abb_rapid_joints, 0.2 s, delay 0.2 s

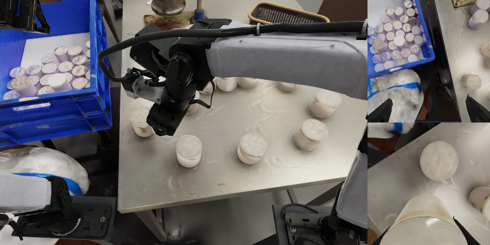R joints 60 109 91 -54 -3 -9, 207 78 116, 11 30 -95, 94 -34 0, 65. L joints 12 76 100 -84 6 12, 276 343 313, 51 1 -86, -1 -100 -2, 92. Camera -95 9 565, 55 5 -83, 5 -100 -3
T_ROB_R: MoveAbsJ [59.6,108.7,90.6,-54.0,-2.8,-9.5], vmax, fine, tool0;
T_ROB_R: g_MoveTo 64.9;
T_ROB_L: MoveAbsJ [11.7,76.5,99.9,-83.8,6.0,11.6], vmax, fine, tool0;
T_ROB_L: g_MoveTo 91.8;

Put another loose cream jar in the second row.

T_ROB_R: MoveAbsJ [50.1,106.7,86.0,-53.9,-4.3,-14.4], vmax, fine, tool0;
T_ROB_R: g_MoveTo 58.2;
